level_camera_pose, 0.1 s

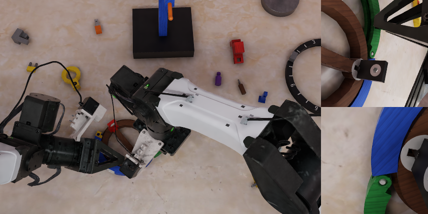R 9 808 257, 6 100 0, -78 5 62, 24. L -96 786 210, 86 51 0, 49 -82 -29, 30. Camera 845, 0 92 39, 100 0 0
R502702314506600500422505562024 L476696302586551500549418471030

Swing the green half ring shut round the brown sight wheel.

R509687316502600501432500574023 L476696302586551500549418472030
